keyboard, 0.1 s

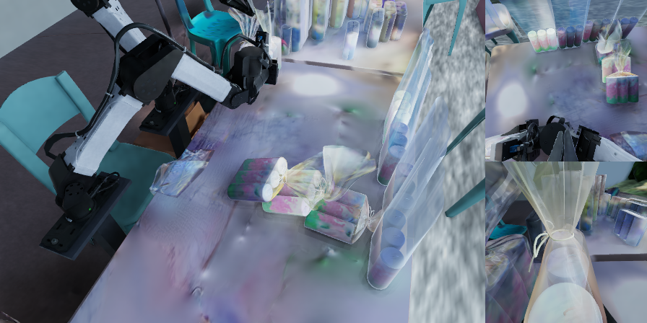R 43 521 872, 36 12 92, 93 0 -37, 38. L -6 291 698, 62 69 -38, -52 -1 -85, 0. Camera 606, -6 75 66, 100 8 0

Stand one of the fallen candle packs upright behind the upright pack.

R> d1 f3 x38
